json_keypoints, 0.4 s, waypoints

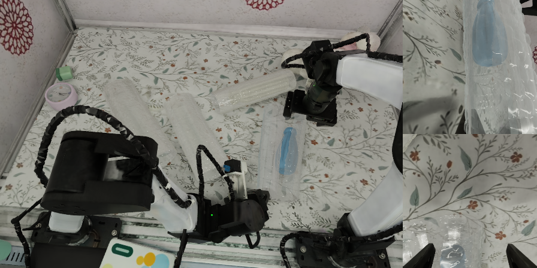R 334 -245 66, 15 -4 -99, -19 -98 1, 81. L 117 -135 33, 58 -66 -48, -10 -64 76, 3. Camera -121 3 692, 52 4 -85, 8 -100 0
{"right": {"points": [315.7, -240.6, 184.1, 344.1, -195.5, 65.3, 324.5, -294.5, 65.9]}, "left": {"points": [47.0, -56.6, 89.7, 116.0, -142.9, 41.5, 118.3, -127.9, 23.7]}}

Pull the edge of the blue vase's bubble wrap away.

{"right": {"points": [315.7, -237.1, 169.4, 339.1, -217.5, 43.0, 320.7, -313.4, 64.2]}, "left": {"points": [47.3, -56.2, 89.6, 116.5, -141.5, 40.2, 118.6, -128.6, 25.1]}}
